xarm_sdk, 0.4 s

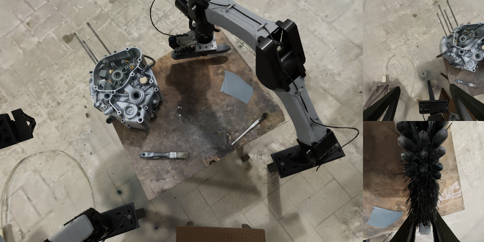R 444 -154 53, 4 1 -100, 98 -21 3, 28. L 277 382 299, 43 -1 -90, -2 -100 0, 92. Camera -3 -3 843, 28 1 -96, -31 -94 -10
right.set_servo_cartesian([444.3, -154.0, 53.4, 178.1, -1.2, 77.9])
right.set_gripper_position(254)
left.set_servo_cartesian([276.6, 382.2, 298.9, 180.0, -25.6, -1.2])
left.set_gripper_position(850)

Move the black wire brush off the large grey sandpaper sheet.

right.set_servo_cartesian([436.9, -153.8, 16.1, 181.1, 0.9, 79.1])
right.set_gripper_position(0)
left.set_servo_cartesian([276.7, 382.2, 299.0, 180.0, -25.6, -1.2])
